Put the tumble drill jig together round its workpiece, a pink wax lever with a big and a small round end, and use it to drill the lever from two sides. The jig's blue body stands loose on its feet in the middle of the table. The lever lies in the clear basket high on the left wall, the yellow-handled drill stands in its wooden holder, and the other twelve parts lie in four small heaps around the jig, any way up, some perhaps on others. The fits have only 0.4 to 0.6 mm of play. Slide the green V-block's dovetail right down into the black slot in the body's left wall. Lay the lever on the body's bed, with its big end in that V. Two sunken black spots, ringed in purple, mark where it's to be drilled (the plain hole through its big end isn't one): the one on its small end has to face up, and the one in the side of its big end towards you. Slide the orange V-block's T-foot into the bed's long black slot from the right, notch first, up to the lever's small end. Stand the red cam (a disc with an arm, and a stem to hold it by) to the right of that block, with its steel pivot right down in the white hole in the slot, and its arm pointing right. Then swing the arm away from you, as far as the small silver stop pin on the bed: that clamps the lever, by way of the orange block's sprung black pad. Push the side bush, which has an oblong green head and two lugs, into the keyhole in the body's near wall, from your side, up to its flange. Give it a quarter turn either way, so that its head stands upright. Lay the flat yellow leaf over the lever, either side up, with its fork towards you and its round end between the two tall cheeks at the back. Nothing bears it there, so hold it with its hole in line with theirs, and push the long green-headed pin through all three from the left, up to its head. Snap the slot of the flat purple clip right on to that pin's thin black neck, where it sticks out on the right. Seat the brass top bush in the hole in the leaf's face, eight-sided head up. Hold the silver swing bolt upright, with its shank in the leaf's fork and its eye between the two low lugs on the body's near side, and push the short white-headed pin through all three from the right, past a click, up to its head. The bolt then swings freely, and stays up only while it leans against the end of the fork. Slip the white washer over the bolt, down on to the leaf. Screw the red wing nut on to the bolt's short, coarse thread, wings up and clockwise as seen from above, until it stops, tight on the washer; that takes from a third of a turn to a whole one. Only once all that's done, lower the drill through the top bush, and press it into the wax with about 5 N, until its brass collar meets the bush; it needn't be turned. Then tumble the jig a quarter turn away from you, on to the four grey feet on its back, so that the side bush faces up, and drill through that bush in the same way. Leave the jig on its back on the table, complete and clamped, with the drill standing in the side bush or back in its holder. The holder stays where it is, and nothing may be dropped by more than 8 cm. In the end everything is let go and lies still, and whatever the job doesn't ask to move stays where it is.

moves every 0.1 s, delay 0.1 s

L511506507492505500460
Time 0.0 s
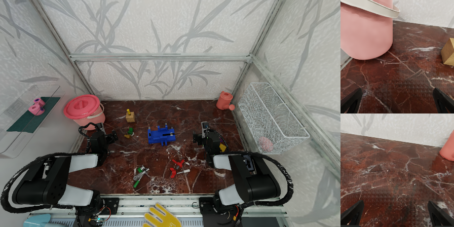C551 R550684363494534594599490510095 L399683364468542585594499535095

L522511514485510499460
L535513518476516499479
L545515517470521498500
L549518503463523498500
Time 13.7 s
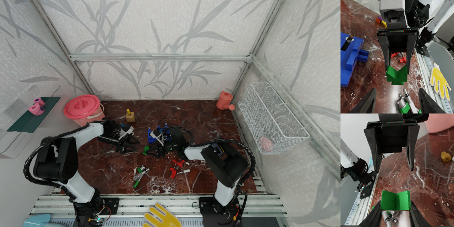C551 R466673323402518496506550587038 L458664325594531485501453412056

R503494497 L506493500496501496500
R501498499 L505495499497500497500
R501502499 L503496499498500498500
R501503500 L501498500
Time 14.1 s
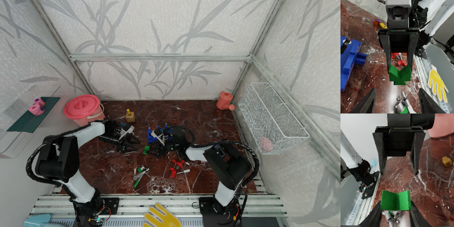C551 R467670323401516495504548588038 L459663325595528483499451413056

R500502500
hold
hold
hold
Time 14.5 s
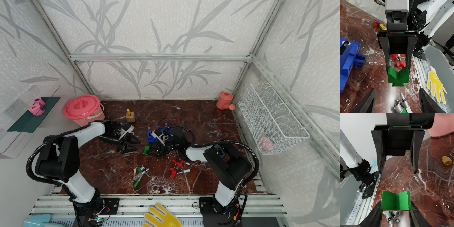C551 R467671322401516495504548588038 L460662324595527483499450414056

L506503498500501502500
L512506495500501505500
L511505496501501505500
L510505496501500504500
L508505499502499504500
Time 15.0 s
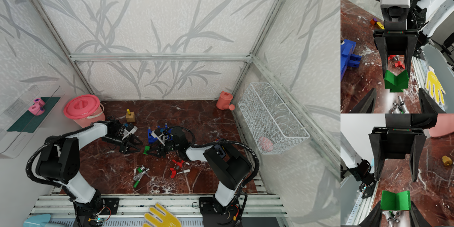C551 R467671322401516495504548588038 L463663323594528480498448415056

L505506498502499503500
L506506498503499503500
L505505499503499503500
L506504498504499503500
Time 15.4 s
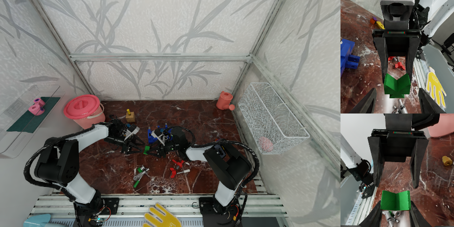C551 R467671322401516495504548588038 L466664323594528480498447415056

L506504499504499502500
L506505499504499502500
L507505500504499502500
L504503500504499502500
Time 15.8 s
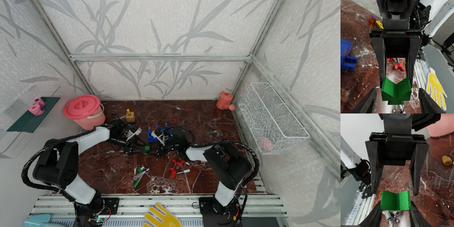C551 R467671322401516495504548588038 L469665322594529480498447416056

L501502501504498502500
L499501502504498502500
L498501501504498502500
L498501500504499502500
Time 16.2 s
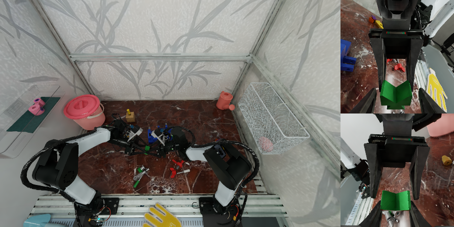C551 R467671323401517496504548588038 L469665322594529480498446416056

L498501500504499502500
L498501500504499502500
L499501501503499502500
L499502501
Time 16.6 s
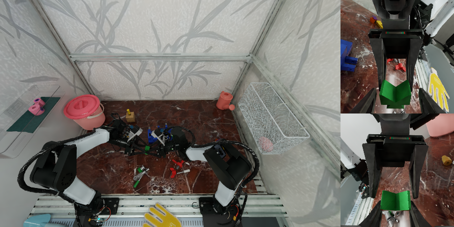C551 R467671323401517496504548588038 L469665321593530481500449414056

hold
hold
hold
hold
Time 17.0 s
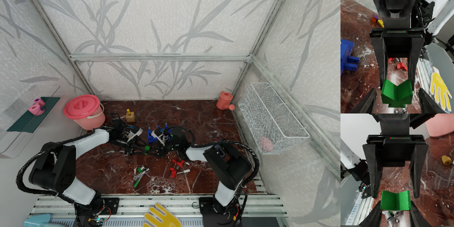C551 R467671323401517496504548588038 L469666322593532482500450413056

L500500499499500500472
L500500500499500499472
L500500499499500500485
L500500499499501499490
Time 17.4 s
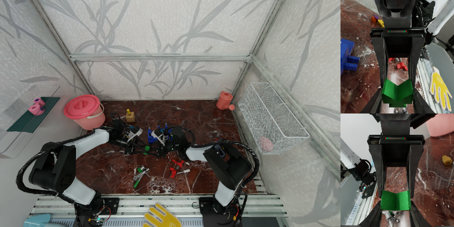C551 R467671322401516495504548588038 L469666322593532482501450413038

L501500499499501499490
L501499500500500499490
L501499500
L500500500
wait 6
R500500501500500500514
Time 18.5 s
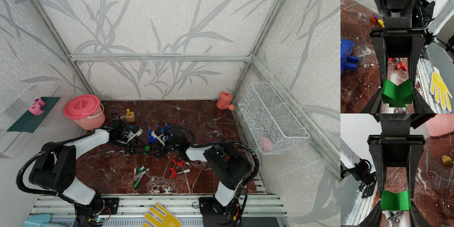C551 R467671322401517495504548588038 L469666322593532482501450413038

R500500501500500500512
R500500500500500500508
L501498501
L501498501
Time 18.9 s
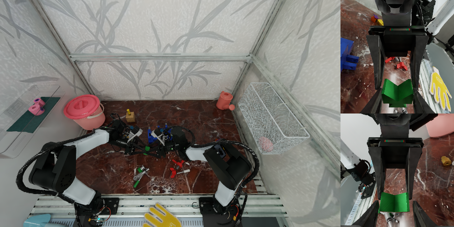C551 R467671323401517496504547588050 L469666321593531482500449414038

L500498501
L500498501
hold
R514499501
R527496503
R541495511501505497500
R549495517502510494500
R555502528504520486500 L504485511500501507490
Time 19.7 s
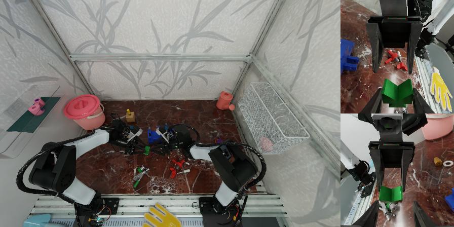C551 R475668327401516501508546589050 L469666322593531482500450413038

R557510534504526480500 L508471522501502513490
R565519533503530473500 L512460531504504523490
R572525531501532469500 L511465529504504532490
R579527522500531466500 L505489525504503543490
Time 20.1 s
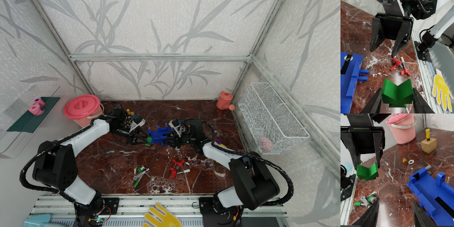C551 R493666340409530529539535585050 L474652331590540483502458409038

R583525514499530464500 L499511525506502550490
R578521504497525466500 L493531528509500554490
R572518497496521468500 L488541533513499555490
R559516491495515473500 L483548535515498554490
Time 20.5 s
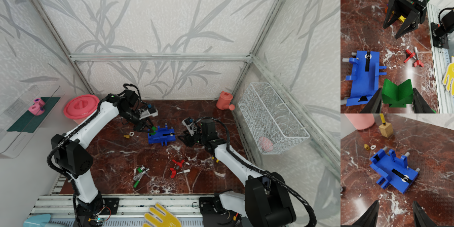C551 R517670346435554554571516569050 L480649340567573487510474404038

R549514487494512477500 L480550538516498553490
R538511487494508482500 L478549531512498545490
R531507488495506486500 L478547526509498538490
R521504491497504490500 L477541518506498530490
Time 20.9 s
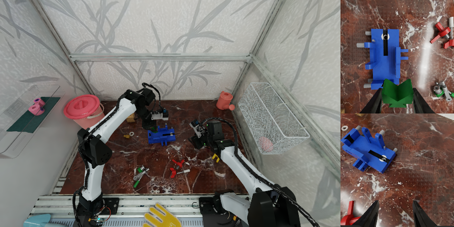C551 R532673343455567559581503559050 L480663350531595498514493401038

R512502494498502494500 L480535515504499525490
R506500496499500497500 L485532513504499522490
R503500497 L488532512504500520490
R502499498 L489531510503500519490
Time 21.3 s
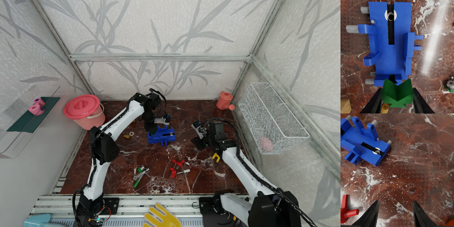C551 R536674342461571559582499557050 L477673353511599500514498401038

R502499498 L489530510503501518490
R501498499 L490521509503500514490
R501498499 L490513507503499511490
R500498500 L491506506503499508490
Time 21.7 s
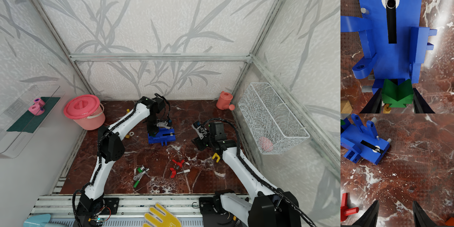C551 R536674341461571558582499557050 L476681354500600500512500401038

L492503506503499507490
L493504505503499506490
L493505504502499506490
L494506503501499506490
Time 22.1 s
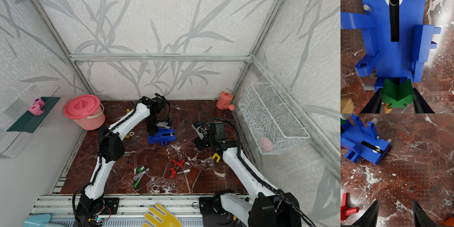C551 R536674341461571558582499557050 L475680355498600502512502401038

L495506502501500504490
L497503501
hold
hold
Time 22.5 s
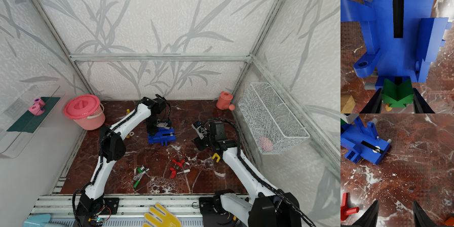C551 R536674341461571558582499557050 L474682355494600503513503401038

hold
hold
L501498500
L502496501
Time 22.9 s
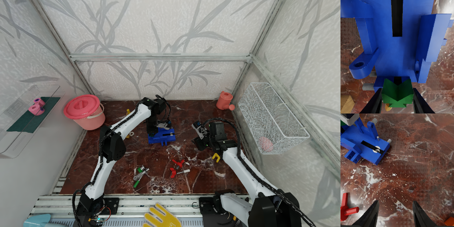C551 R536674341461571558582499557050 L474683355493600502513503401038

L502496501
L502494501
L502495501
L502493498
L503492496501499499490
L503493496
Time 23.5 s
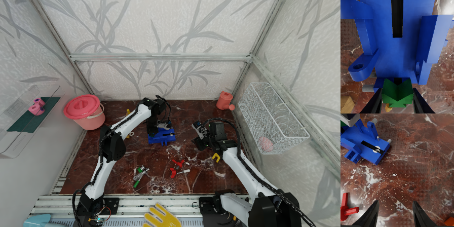C551 R536674341461571558582499557050 L474683355493600502512503401038

L502494497
L497497500
L494499502
L493499502
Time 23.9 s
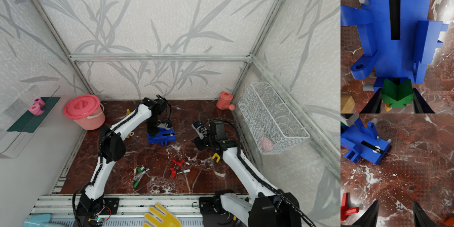C551 R536674341461571558582499557050 L475682354494600503512504401038

L495499501
L496498501
L496497502
L496497502
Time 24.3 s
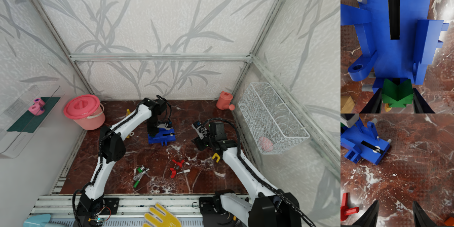C551 R536674341461571558582499557050 L475683354493600503512503401038

L496497502
L496497501
L497497501
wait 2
L500502499
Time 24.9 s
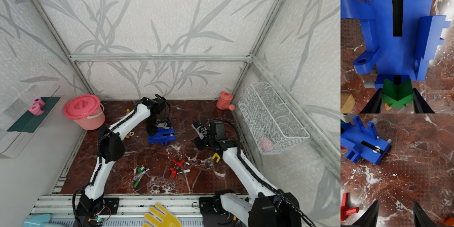C551 R536674341461571558582499557050 L474682355494600503513504401038

hold
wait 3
L500503500
L500505501
L500504501
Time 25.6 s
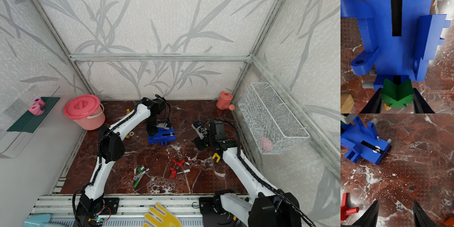C551 R536674341461571558582499557050 L473683354494600502513503401038

L501502502
L501501502
L501502502
L501503502
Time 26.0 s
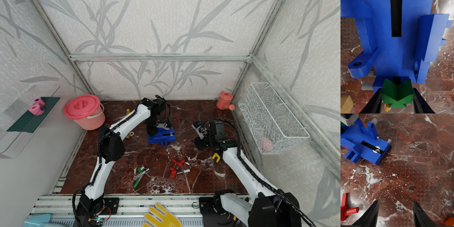C551 R536674341461571558582498557050 L474683355494600502513503401038

L500504501
L500506501
L500506501
L500508501
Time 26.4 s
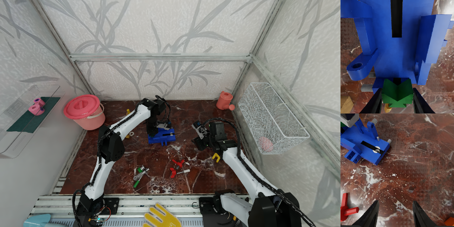C551 R536674341461571558582498557050 L474684355494600503513504401038

L500511501
L500514501
L500517502
L500518502
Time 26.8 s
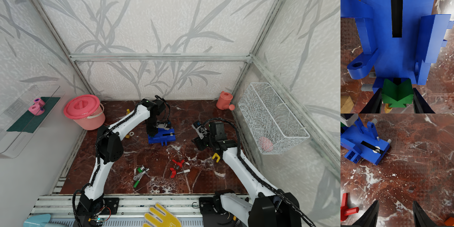C551 R536674341461571558582498557050 L474684355495600504513505401038

L500521501
L499524501
L499526501497500501490
L500500500500500500490
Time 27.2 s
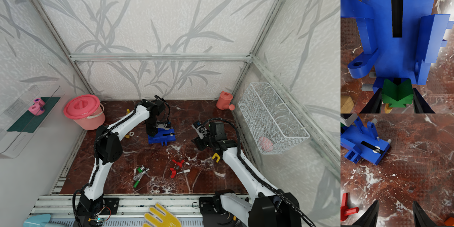C551 R536674341461571558582498557050 L474683355496600505513506401038

hold
hold
hold
L503498500498500501490
L506495499496499502490
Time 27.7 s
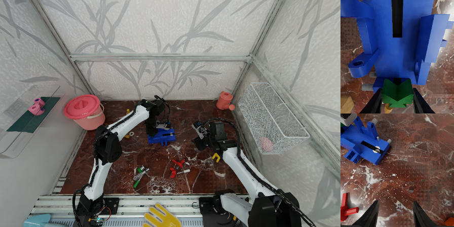C551 R536674341461571558582498557050 L474683355496600506513506401038

L505497499496499502490
L502508495495500503490
L495517492493500504490
L494518496494500504490
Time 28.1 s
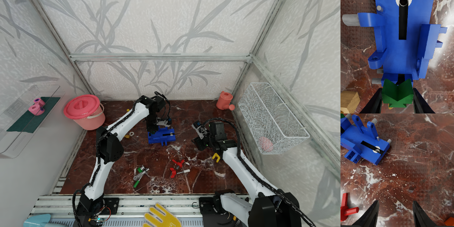C551 R536674341461571558582498557050 L475678356498600507513508401038

L495518497494500504490
L495518497495500504490
L496518497495500503490
L497516498496500503490
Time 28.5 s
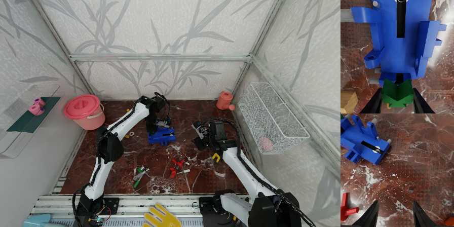C551 R536674341461571558582498557050 L474679356497600506514506401038

L498515498496500503490
L498515498496500503490
L498514498497500502490
L498509499
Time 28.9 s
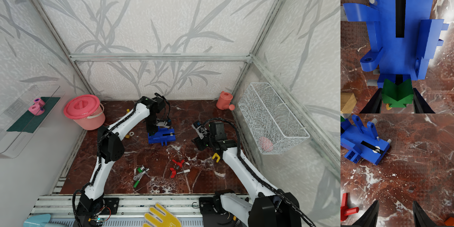C551 R536674341461571558582498557050 L474681355496600504514504401038

L499503499
hold
hold
hold
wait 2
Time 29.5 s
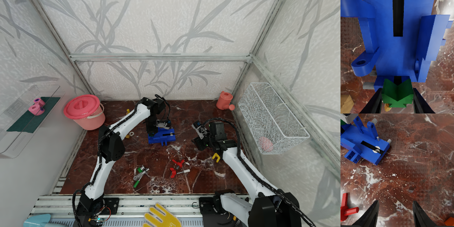C551 R536674341461571558582498557050 L474682355495600502514503401038

hold
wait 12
L500500500
L500502500
hold
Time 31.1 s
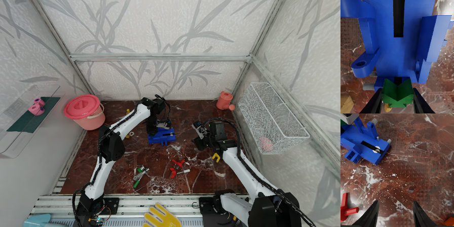C551 R536674341461571558582498557050 L474683355494600502514503401038

hold
L501498501
L501499501
L501500501
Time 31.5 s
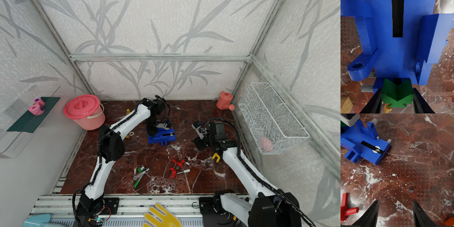C551 R536674341461571558582498557050 L474684355494600502514503401038

L501501501
L501501500
L501501500
L501502501
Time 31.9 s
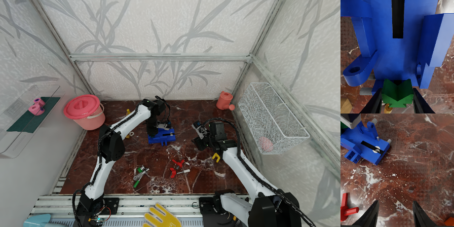C551 R536674341461571558582498557050 L473686355494600502514502401038

L501502501
L501503501
L500504501
L501501501
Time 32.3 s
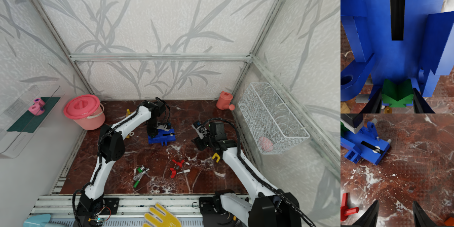C551 R536674341461571558582498557050 L473689355494600501513502401038

L501500501
L500502501
L500503501
L500503501
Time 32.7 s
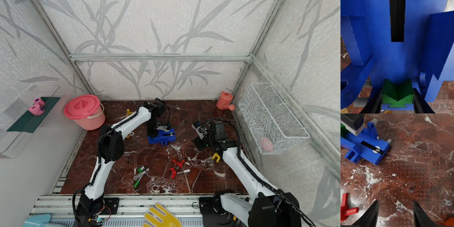C551 R536674341461571558582498557050 L473690355494600502513503401038

L500503501
L500503501
L500503500
L500503500
L500503500
L500503500
L500503500
L500503500
L500503500
L500503500
L500503500499500501514
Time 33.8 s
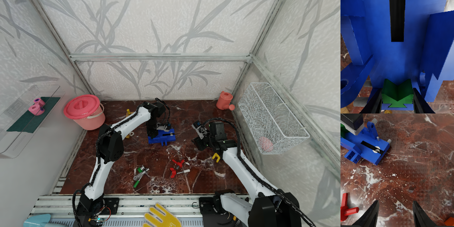C551 R536674341461571558582498557050 L473690355495600503513503401038

L500502500499500501510
L500502500499500501507
L499502499
L499502499
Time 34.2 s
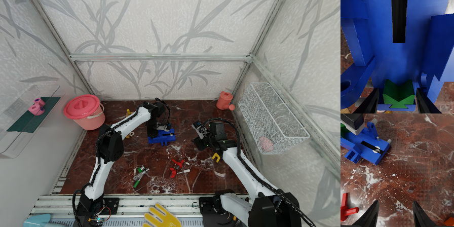C551 R536674341461571558582498557050 L474690355495600503513504401049

L499502499
hold
hold
L500485499
L501470499
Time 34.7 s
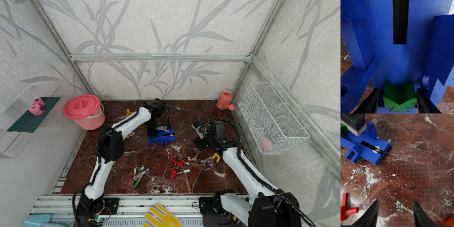C551 R536674341461571558582498557050 L474690356494600503513503401049

L492450508505495495500
L481439514511490491500
L467432518516484487500
L460418524522480483500
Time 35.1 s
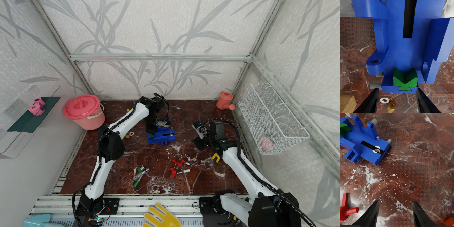C551 R536674341461571558582498557050 L472681359498600506518506402049

L459411526527479481500
L461412527529479480500
L459421524527479482500
L455427522526478482500
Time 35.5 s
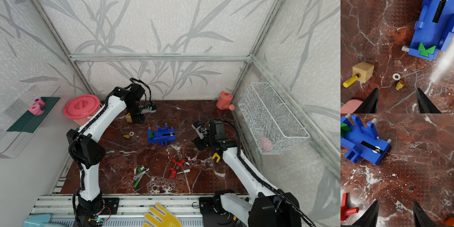C551 R536674341461571558582498557050 L457657366509596527541521411049

L450431520524476483500
L446432517524475484500
L443432514523475484500
L441434510523475485500
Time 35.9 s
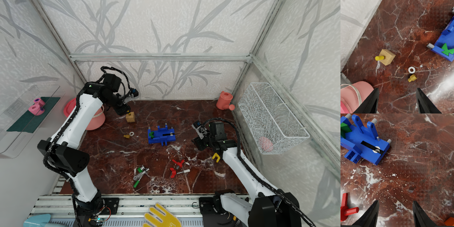C551 R536674341461571558582498557050 L440640372512587547565529430049

L439435505522474485500
L438435500522474486500
L439433494523475487500
L439430490525475488500
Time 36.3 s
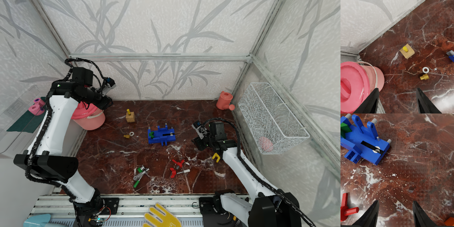C551 R536674341461571558582498557050 L418626374507579561585528455049

L441425484527476489500
L442422479529476490500
L444422472529476491500
L446424467528476492500
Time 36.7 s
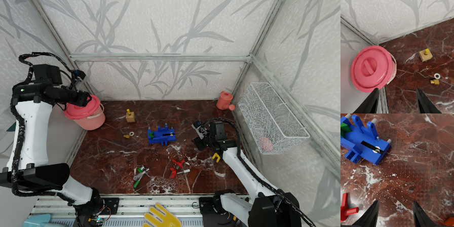C551 R536674341461571558582498557050 L397612369495569572596523485049

L448432459526475493500
L450439453523475493500
L457456449517475492500
L464471450512477491500
